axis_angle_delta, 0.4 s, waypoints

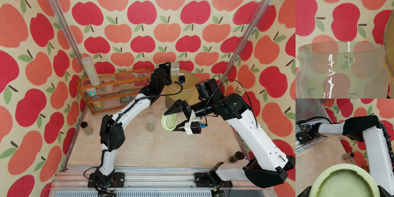R 143 -25 417, -19 90 -40, 46 44 77, 78. L 505 -54 404, 91 -41 -2, -8 -12 -99, 80. Camera -134 72 883, 65 0 -76, 0 -100 0

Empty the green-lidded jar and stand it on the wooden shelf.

right position: -1.1 -0.5 -2.4; rotation: -0.56 0.83 0.05 9.8; gripper: 6.3
left position: 1.2 -1.1 3.7; rotation: 0.66 -0.52 0.54 19.5; gripper: 6.2
